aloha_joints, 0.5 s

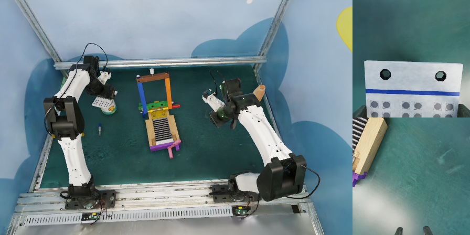R joints 12 72 64 -60 -10 -22, 271 -223 189, 35 24 -91, 57 -82 0, 18. L joints 0 126 110 -59 5 16, 487 288 103, 26 -8 -96, -30 -95 0, 85. Camera -196 -40 946, 54 -3 -84, -5 -100 0
[-0.005, 2.192, 1.916, -1.038, 0.087, 0.285, 0.93, 0.203, 1.248, 1.125, -1.042, -0.170, -0.376, 0.20]

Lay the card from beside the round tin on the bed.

[-0.006, 2.190, 1.996, -1.119, 0.082, 0.282, 0.92, 0.203, 1.248, 1.125, -1.042, -0.170, -0.376, 0.19]
